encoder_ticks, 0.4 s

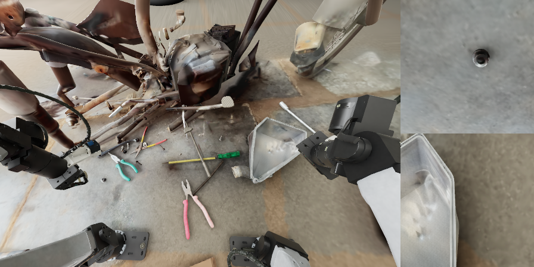R joints -19 67 57 -52 15 34, 252 -364 178, 35 -40 -85, -83 -55 -8, 34. L joints 37 82 58 -65 -2 72, 184 376 96, -2 4 -100, -58 -81 -2, 49. Camera 86 -44 560, 52 4 -86, 4 -100 -2
1828,2806,2698,1461,2220,2440,34,2466,2985,2706,1308,2020,2871,49

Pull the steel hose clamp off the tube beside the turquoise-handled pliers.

1828,2806,2698,1461,2220,2440,35,2539,3068,2686,1397,2018,2962,44
